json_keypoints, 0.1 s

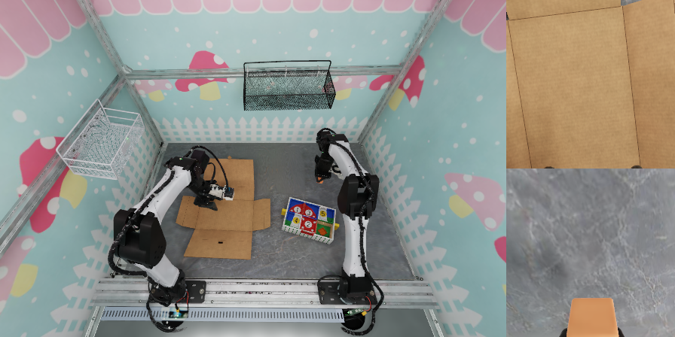R 461 -275 59, -3 0 -100, -98 22 3, 23. L 291 178 136, -5 -36 -93, -98 17 -1, 45. Camera -89 23 881, 59 1 -80, 1 -100 -1
{"right": {"points": [464.3, -275.2, 179.4, 482.4, -279.9, 58.9, 440.1, -270.5, 60.0]}, "left": {"points": [297.2, 221.6, 248.1, 258.9, 183.6, 136.1, 322.6, 172.3, 136.8]}}

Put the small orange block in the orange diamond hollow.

{"right": {"points": [400.1, -271.4, 236.0, 426.1, -267.5, 117.3, 388.2, -268.6, 115.1]}, "left": {"points": [297.4, 221.7, 248.0, 259.5, 183.8, 136.0, 322.5, 172.6, 136.7]}}
